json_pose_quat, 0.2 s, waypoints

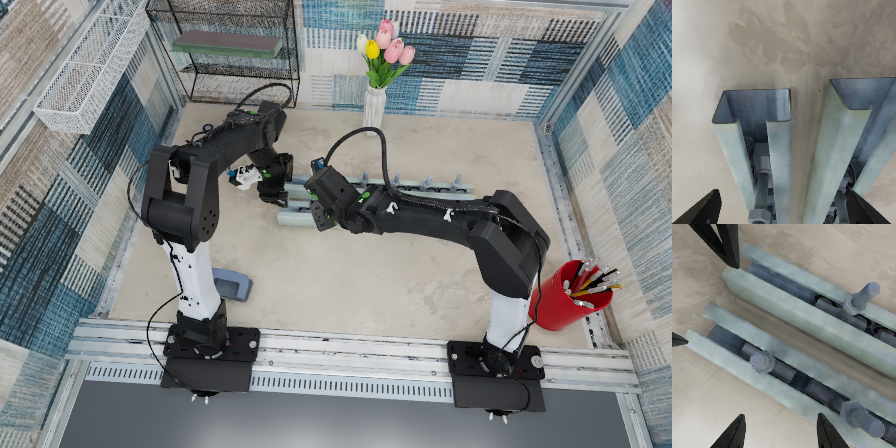R 307 81 112, 58 30 -75, 47 -88 1, 41. L 359 182 89, 5 -25 -97, 100 -1 5, 73. Camera -191 41 877, 51 1 -86, 6 -100 2
{"right": {"position": [0.307, 0.081, 0.112], "rotation": [0.081, -0.908, -0.230, -0.341], "gripper": 0.041}, "left": {"position": [0.359, 0.182, 0.089], "rotation": [0.106, 0.707, 0.695, -0.069], "gripper": 0.073}}

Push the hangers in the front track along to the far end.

{"right": {"position": [0.311, 0.091, 0.127], "rotation": [0.098, -0.894, -0.233, -0.370]}, "left": {"position": [0.344, 0.185, 0.084], "rotation": [0.080, 0.704, 0.700, -0.090], "gripper": 0.074}}
